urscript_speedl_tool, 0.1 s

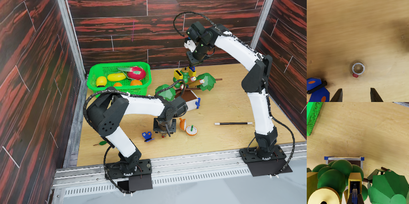R 196 584 904, -18 89 42, 92 0 40, 5. L 52 779 623, 1 94 33, 100 1 -6, 39. Camera 835, 0 68 73, 100 0 0

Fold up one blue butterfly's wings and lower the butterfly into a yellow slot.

speedl(in_tool([-0.016, -0.010, 0.021, -0.01, -0.08, -0.06]), a=5) # right
rq_move(255) # right
speedl(in_tool([0.000, 0.000, 0.000, 0.00, 0.00, 0.00]), a=5) # left
rq_move(147) # left
